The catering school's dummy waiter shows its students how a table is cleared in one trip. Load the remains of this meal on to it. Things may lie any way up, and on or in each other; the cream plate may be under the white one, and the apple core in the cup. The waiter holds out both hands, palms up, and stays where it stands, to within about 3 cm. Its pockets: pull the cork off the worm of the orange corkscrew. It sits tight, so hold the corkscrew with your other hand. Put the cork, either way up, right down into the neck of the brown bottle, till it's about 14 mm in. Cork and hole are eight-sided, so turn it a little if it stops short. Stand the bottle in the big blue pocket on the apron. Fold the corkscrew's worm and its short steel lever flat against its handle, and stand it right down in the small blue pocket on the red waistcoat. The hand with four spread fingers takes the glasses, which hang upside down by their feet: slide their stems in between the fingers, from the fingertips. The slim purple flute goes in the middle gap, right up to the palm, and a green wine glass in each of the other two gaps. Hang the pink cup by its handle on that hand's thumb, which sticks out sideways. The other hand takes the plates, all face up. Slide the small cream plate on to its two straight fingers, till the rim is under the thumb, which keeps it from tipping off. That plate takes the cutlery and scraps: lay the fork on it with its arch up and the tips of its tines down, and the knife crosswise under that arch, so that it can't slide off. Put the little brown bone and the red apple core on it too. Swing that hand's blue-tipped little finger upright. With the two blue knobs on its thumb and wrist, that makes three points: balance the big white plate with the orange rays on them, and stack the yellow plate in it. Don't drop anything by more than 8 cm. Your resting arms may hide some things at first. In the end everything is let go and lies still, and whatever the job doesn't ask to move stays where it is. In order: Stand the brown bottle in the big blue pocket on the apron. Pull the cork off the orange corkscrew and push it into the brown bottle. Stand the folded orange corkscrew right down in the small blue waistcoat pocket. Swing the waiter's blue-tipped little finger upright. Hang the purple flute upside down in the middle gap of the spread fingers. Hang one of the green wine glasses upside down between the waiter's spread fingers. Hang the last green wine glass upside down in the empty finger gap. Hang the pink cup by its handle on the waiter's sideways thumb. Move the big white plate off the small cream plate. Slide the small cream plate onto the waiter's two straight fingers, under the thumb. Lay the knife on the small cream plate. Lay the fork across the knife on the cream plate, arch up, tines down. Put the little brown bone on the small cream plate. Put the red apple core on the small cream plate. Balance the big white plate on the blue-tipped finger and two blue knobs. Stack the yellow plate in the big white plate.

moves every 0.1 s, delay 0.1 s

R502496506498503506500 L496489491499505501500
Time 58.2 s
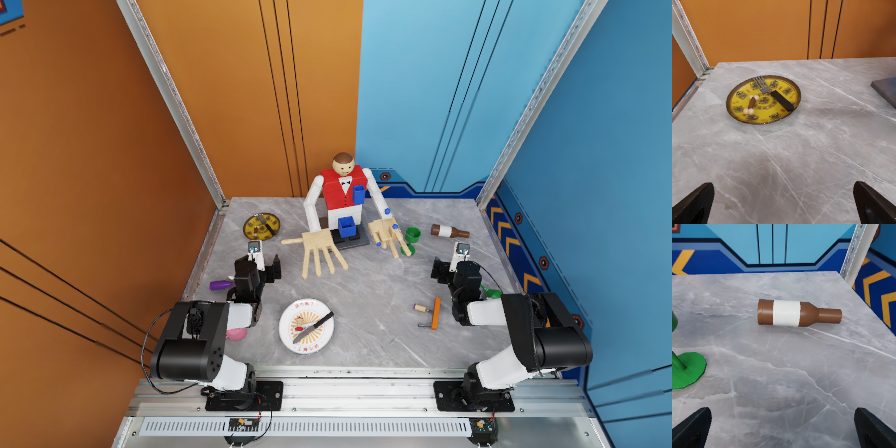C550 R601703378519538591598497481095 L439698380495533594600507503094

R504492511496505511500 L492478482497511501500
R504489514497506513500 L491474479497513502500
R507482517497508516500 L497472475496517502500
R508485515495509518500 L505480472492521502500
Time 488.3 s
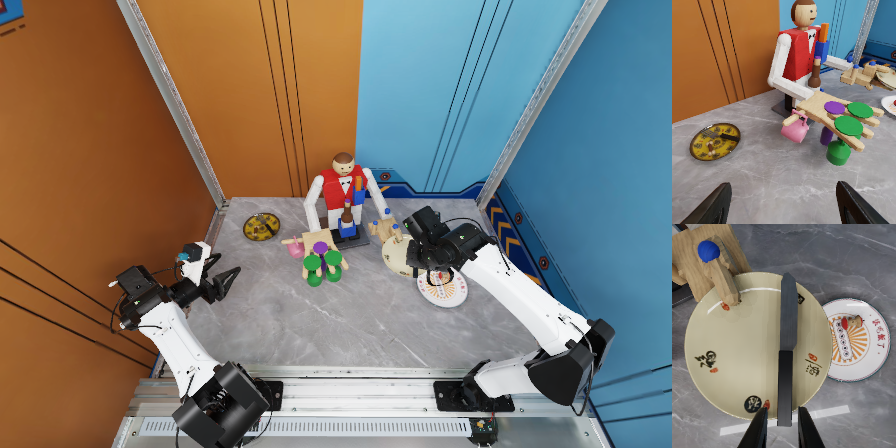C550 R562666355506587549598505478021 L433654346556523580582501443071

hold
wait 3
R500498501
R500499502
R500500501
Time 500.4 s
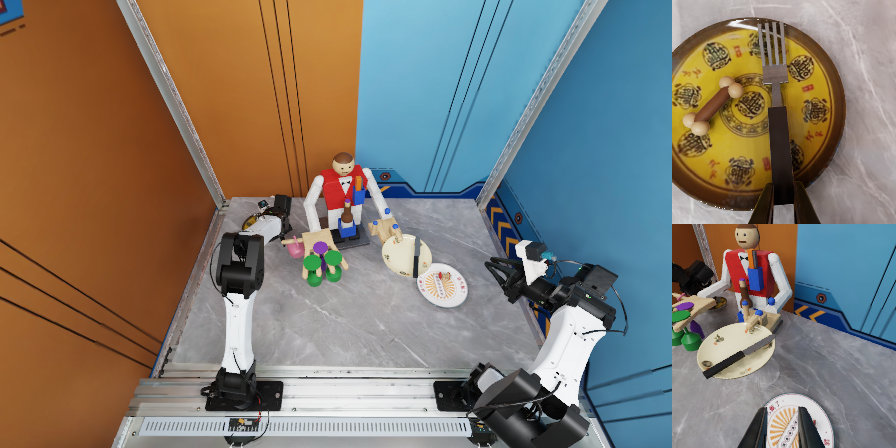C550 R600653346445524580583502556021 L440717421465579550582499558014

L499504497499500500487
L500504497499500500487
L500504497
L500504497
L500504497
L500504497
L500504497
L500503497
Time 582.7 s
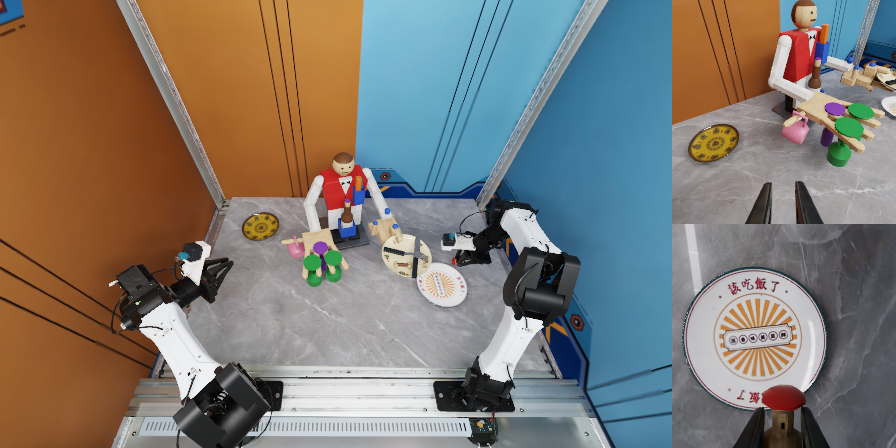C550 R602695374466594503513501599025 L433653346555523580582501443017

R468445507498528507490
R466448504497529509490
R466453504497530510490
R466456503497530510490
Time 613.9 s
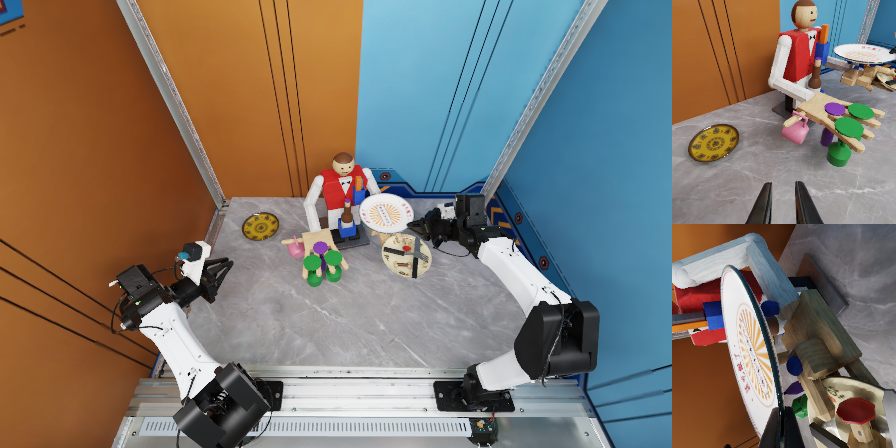C550 R557665384436552557538586465004 L433653346555523580582501443017

R500505501
R500506501
R500507501
R500506501
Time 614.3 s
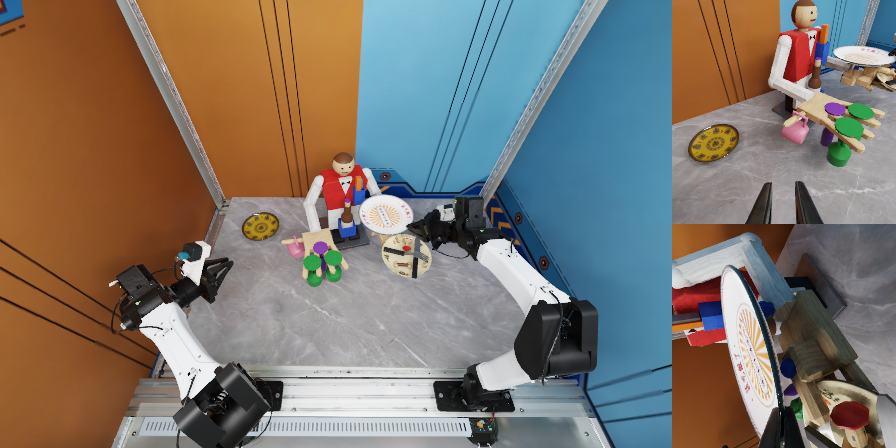C550 R557667384436551557538586465004 L433653346555523580582501443017

R500508501
R500508501
R500507501
R500505501
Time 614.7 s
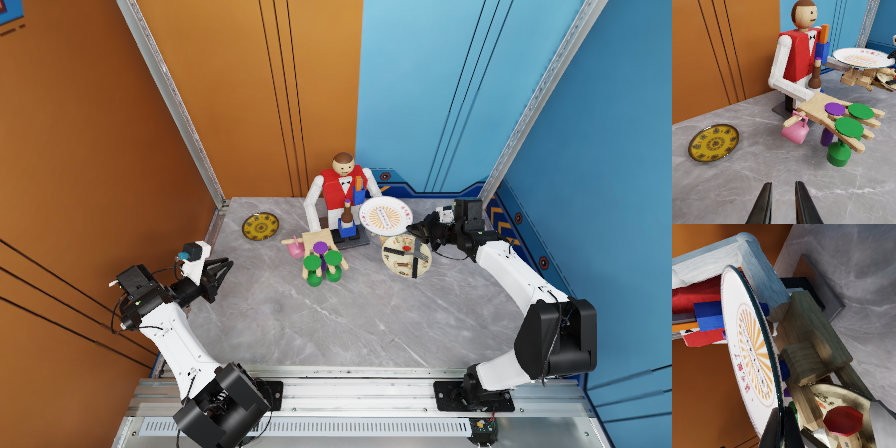C550 R557669385436551557538586466004 L433653346555523580582501443017

R501505500
R501505500
R500505500
R500505500
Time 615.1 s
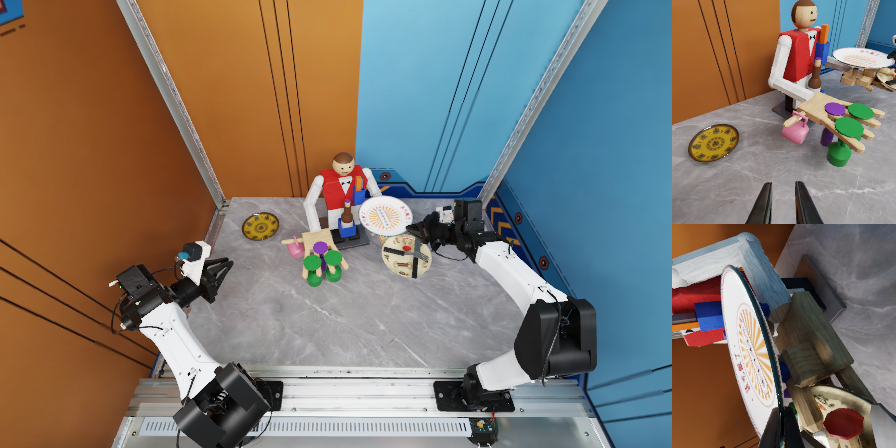C550 R557669385436550558538586467004 L433653346555523580582501443017

R500505500
R500505500
R500505500
R500505500
R501505500
R501505500
R500505500
R500505500
R500505500
R500505500
R500505499
R500505500
R500504500
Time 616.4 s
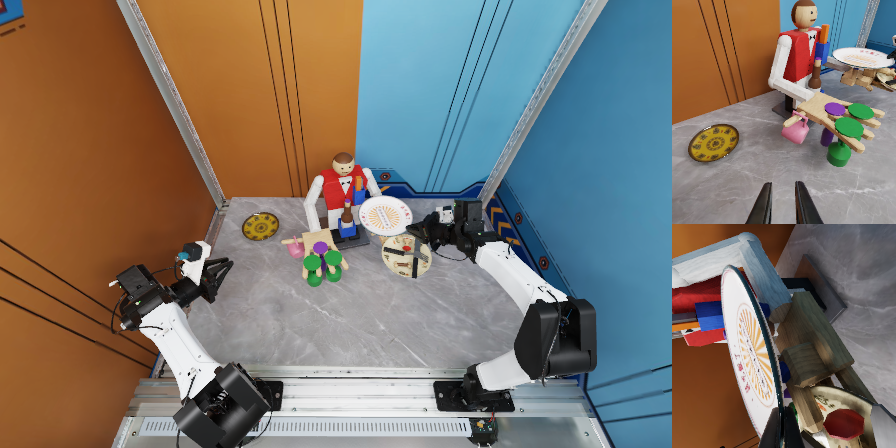C550 R557669385436550558538587467004 L433653346555523580582501443017

R500505500
R500504500
R500505500
R500505500
R501504500
R501505500
R500504499
R500502500
R500500500500500500497
R501500501500500500514
R501500501500500500511
R501501500500500500508
R502505499
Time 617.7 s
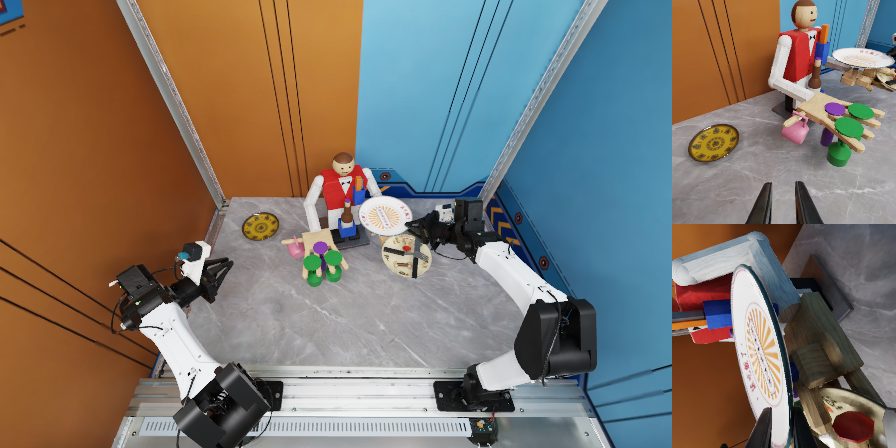C550 R556667385434547559537588470015 L433653346555523580582501443017

R502507498496501499500
R503509498496501499500
R509504492495501499500
R516500487495501499500
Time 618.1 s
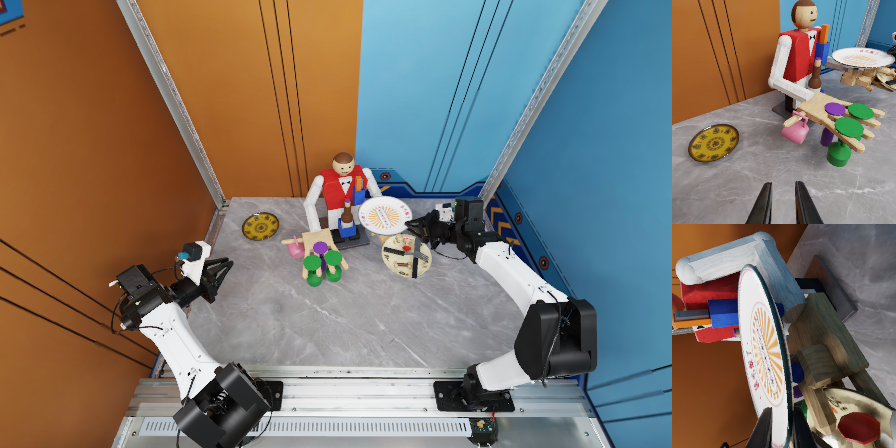C550 R556666386434546559537589471015 L433653346555523580582501443017

R516501487495502498500
R516502485495502498500
R513506485493501497500
R514511485492501497500
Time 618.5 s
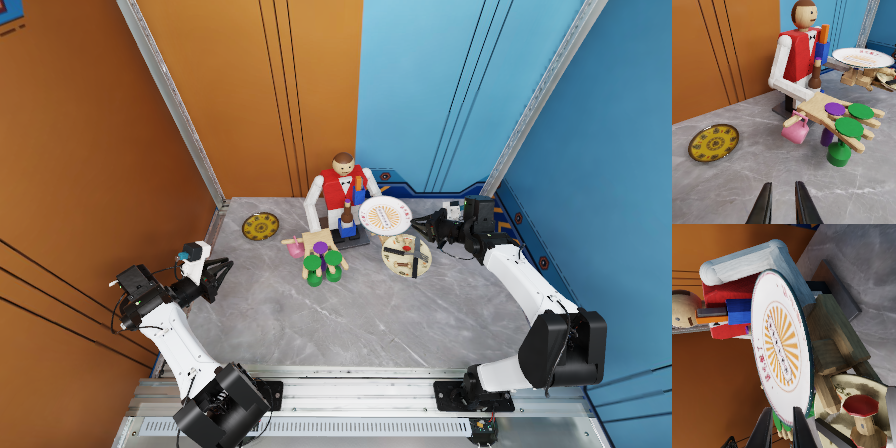C550 R560661383434543561535590474015 L433653346555523580582501443017

R515513486491501497500
R513513487491501497500
R511512487492500497500
R510511488492500497500
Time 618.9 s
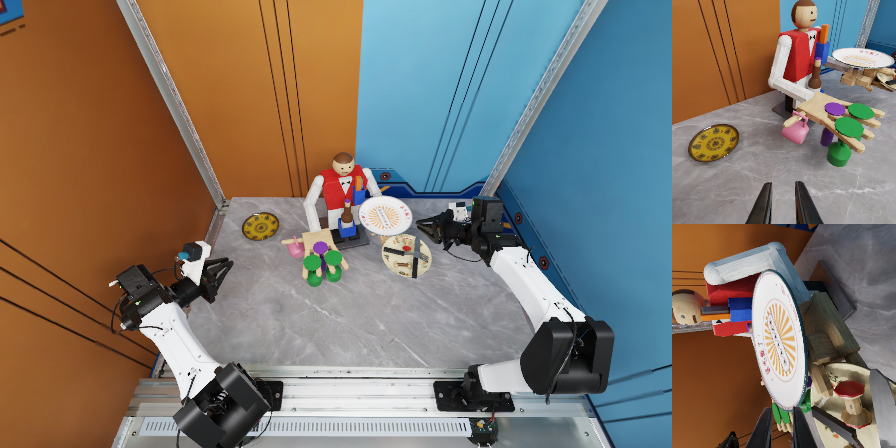C550 R563660381434544561536590474015 L433653346555523580582501443017

R510509489493501498500
R510509490493501498500
R508509492493501498500
R506511493493501498500
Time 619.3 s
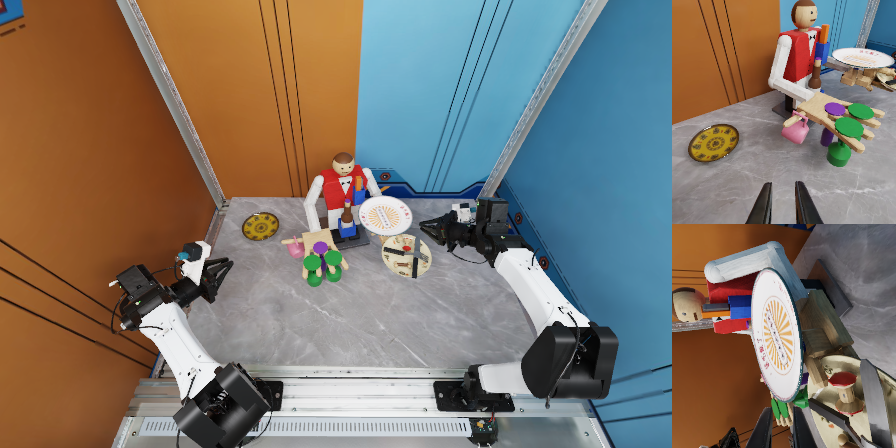C550 R565659379434544560536590473015 L433653346555523580582501443017

R504512494493501498500
R504512495493501498500
R504512495493501498500
R505512496493501498500
R505512496493502497500
R505512496493502497500
R505512496493502497500
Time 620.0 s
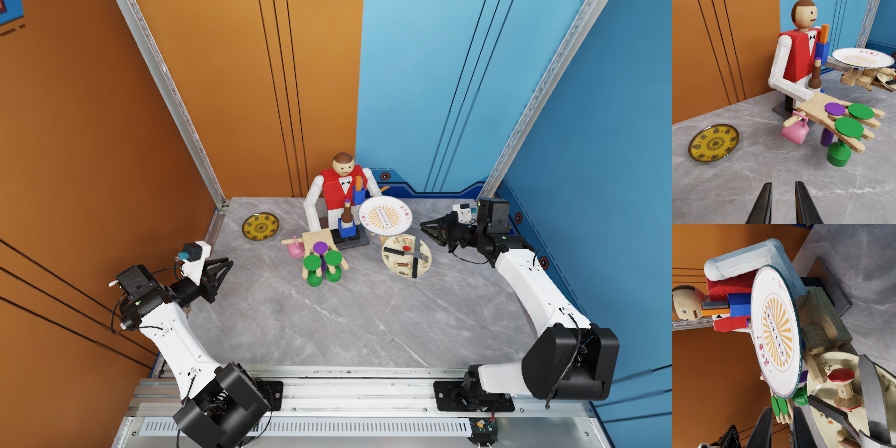C550 R565659378433545560536589473015 L433653346555523580582501443017

R505511497493502497500
R505511497494502497500
R505511497494502497500
R505510497494502498500
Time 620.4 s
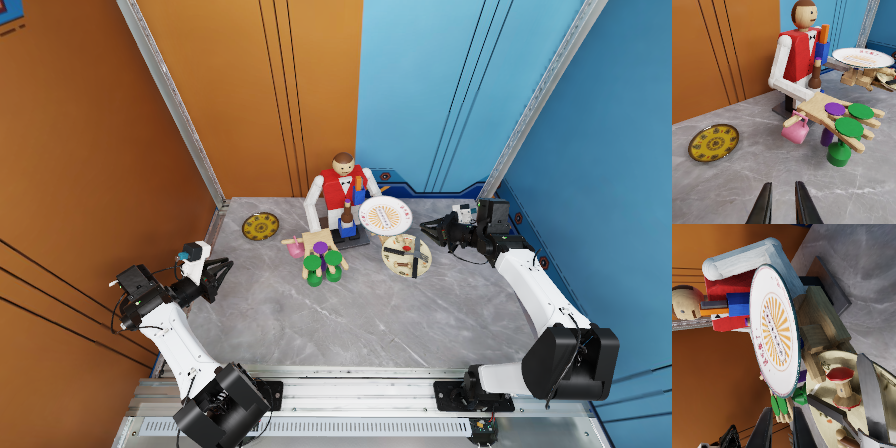C550 R565659378433545559536589473015 L433653346555523580582501443017

R505510497494502498500
R505511497494502497500
R505510497494502497500
R505510497494502497500
R505511497494502498500
R505511497494502498500
R505510497494502497500
R505510497494502497500
R505510497494502498500
R505511497494502498500
R505511497494502497500
R505510497494502497500
R512510492498500494500 L494511508499501506500
R518509488502498491500 L488522517499501511500
R521509485504497489500 L484528522500501515500
R522512481506495487500 L483534525500501519500
R521517478506493486500 L482536526501501522500
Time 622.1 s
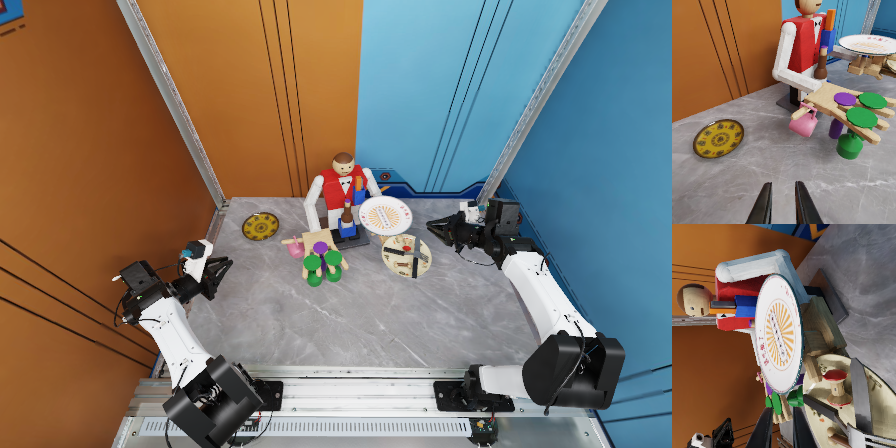C550 R569656377435543563542589482014 L431658350555527579581506442017

R517522479502494488500 L484531522501501520500
R517521478503493487500 L484533523501501522500
R517520477505493486500 L484535525501502524500
R514521480503494489500 L487529520501502520500
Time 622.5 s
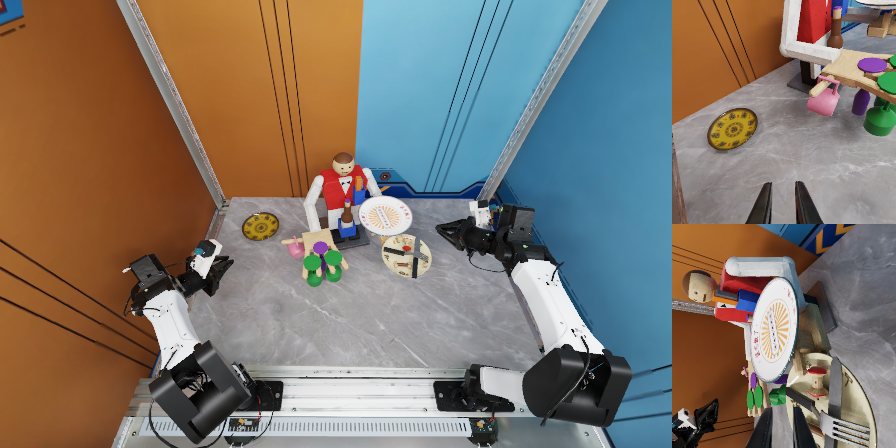C550 R575655372437542565553585497014 L427668357551537578577520440017

R515519479504494488500 L486531521500501522500
R515518478506493487500 L485533523501502524500
R513520481502494490500 L489527519501502520500
R512519479504494489500 L487531521501501521500
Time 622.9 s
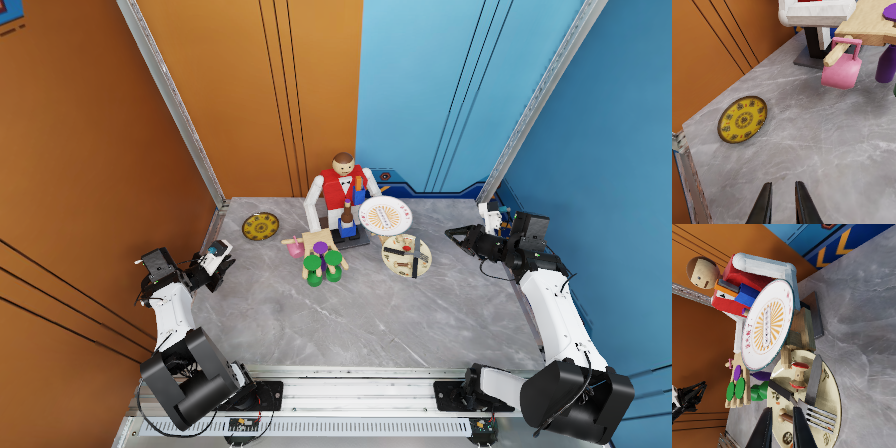C550 R581654368439540568563577511014 L424676363546546576570533437017

R513518478505493488500 L485532523501501523500
R516517475508493487500 L485535529501503526500
R517515474510492486500 L483538532501503528500
R515515474511492486500 L483536534502502529500
